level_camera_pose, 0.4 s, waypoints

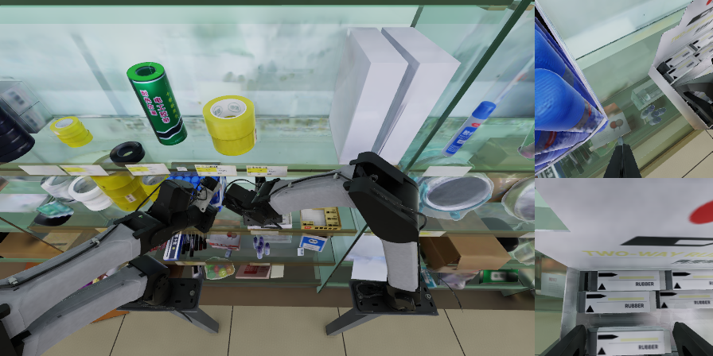R -16 625 385, 1 83 56, 100 -5 5, 73. L -165 581 364, 40 68 61, 84 0 -55, 2. Camera 656, 0 76 65, 100 0 0
R496656346501583556600495505073 L459645341540568561584500445002

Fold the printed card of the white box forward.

R498649346501583555600495506069 L462645342544562564582501443001
